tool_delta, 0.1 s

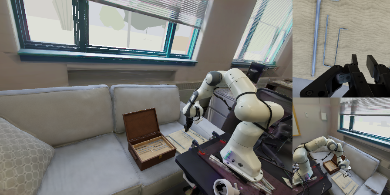R 556 860 1154, 4 100 -8, -73 -2 -68, 19. Camera 991, 7 43 90, 99 -16 0

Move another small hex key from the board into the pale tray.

R497434546495500514499
